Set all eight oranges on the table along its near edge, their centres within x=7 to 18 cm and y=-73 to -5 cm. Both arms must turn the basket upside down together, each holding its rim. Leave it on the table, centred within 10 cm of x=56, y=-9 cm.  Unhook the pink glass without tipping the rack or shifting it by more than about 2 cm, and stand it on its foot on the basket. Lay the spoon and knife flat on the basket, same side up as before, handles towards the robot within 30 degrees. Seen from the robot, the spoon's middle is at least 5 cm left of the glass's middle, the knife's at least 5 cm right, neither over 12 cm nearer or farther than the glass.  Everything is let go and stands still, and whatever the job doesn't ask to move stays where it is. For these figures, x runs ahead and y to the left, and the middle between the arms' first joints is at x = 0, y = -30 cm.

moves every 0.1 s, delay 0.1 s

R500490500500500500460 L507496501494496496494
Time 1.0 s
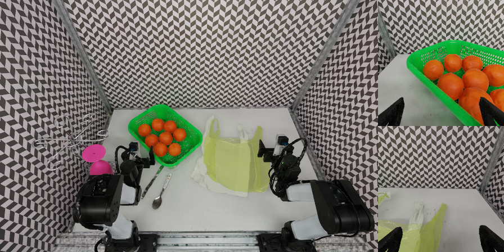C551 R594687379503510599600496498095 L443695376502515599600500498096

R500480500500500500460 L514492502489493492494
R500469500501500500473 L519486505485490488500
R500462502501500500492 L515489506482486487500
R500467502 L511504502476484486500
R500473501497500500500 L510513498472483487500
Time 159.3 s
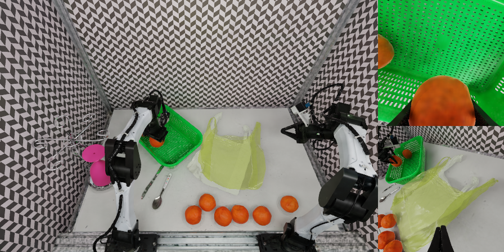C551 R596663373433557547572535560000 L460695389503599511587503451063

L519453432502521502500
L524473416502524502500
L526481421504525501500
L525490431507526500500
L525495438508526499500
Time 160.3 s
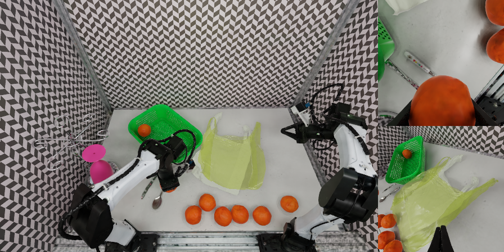C551 R596663373433557547572535560000 L479696328504600502536500407063

L522527463508527496500
L517534485508516496500
L516537503508508495500
L514531517509502494500
L515525521509500494500
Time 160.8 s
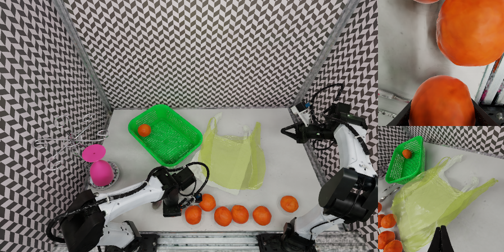C551 R596663373433557547572535560000 L484715312504600500508499400063

L515517521509500493500
L513514520509500494500
L513513520509500494500
L513512520509500494500
L514510520509500494500
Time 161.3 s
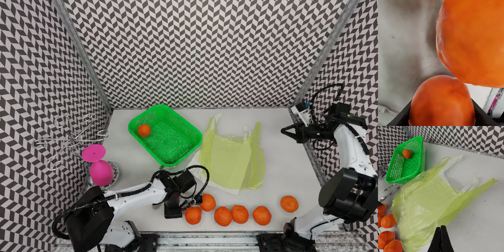C551 R596663373433557547572535560000 L484718312505600500508500400063

L514510520509500494500
L514510520509500494500
L514510520509500494500
L514510520509500494500
L514510520509500494500
L514510520509500493500
L514510520509500493500
L514510520509500494500
L514510520509500494500
L514510520509500494500
L500500500500500500500
hold
L499495501
L498498501
L499498501
L499498501
L499498501
L499498501
L499498501
L499498501
L499498502
L499498501
L499498501
L499498501
L505502510
L510506518
L510506517
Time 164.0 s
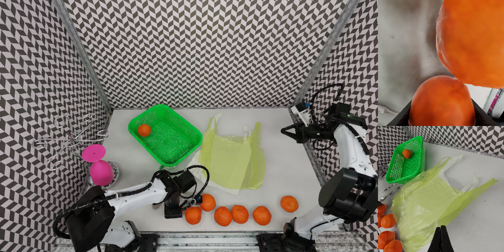C551 R596663373433557547572535560000 L484718312503600499508499400063

L509505516502500498500
L509506515505501497500
L509506515506501496500
L509506514506500496500
L509506514506500496500
L509506514506500496500
L509506515506500496500
L509506515506500496500
L509506515506500496500
L509506514506500496500
L509506514506500496500
L509506514506500496500
L508496514507500494500
L507487514508500493500
L509480515509500491500
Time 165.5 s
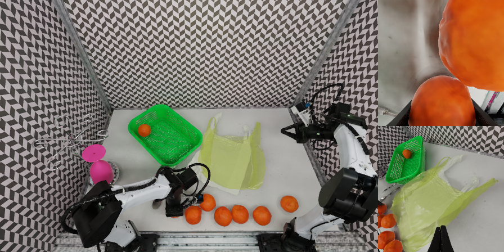C551 R596663373433557547572535560000 L484718313501600495509495400063

L510473516510500490500
L512479517508501492500
L513485518507501495500
L512494517505500496500
L510499515505500496500
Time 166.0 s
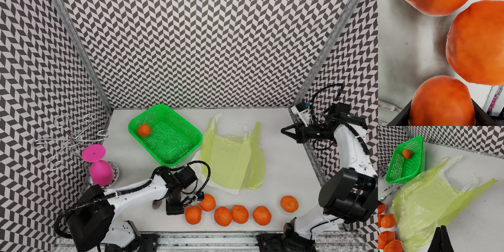C551 R596663373433557547572535560000 L487715315506600500509499400063

L509500514505500496500
L507498512505500496500
L504500510504500497500
L503502509504500497500
L503503509504500498500
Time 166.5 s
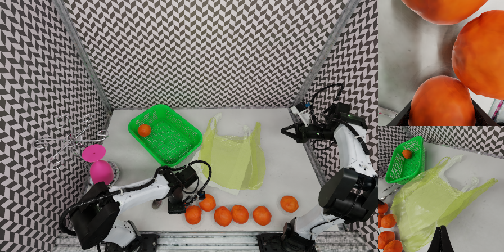C551 R596663373433557547572535560000 L488718316508600501509500400063

L503504509504500498500
L503503509504500498500
L503503509504501498500
L503503509504500498500
L503503509504500498500
L503503509504500498500
L503503509504500498500
L503503509504500498500
L503503509504500498500
L503503509504500498500
L503503509504500498500
L503503509504500498500
L503503509504500498500
L503503509504500498500
L503503509504500498500
L503502509504500498525
L503502509504500498525
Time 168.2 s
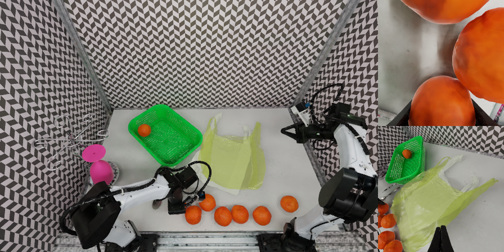C551 R596663373433557547572535560000 L488719316508600501509500400072

L503499509504500498515
L504494510504500497500
L503478509504500497500
L500463508504500498500
L499442509504501497500
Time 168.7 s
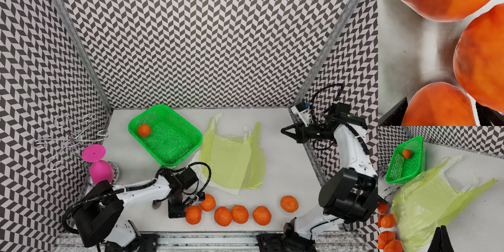C551 R596663373433557547572535560000 L488720316507600500509500400087

L498426510505501496500
L485434531507487499500
L471448550508473502500
L460466568510462504500
L459474577512457505500
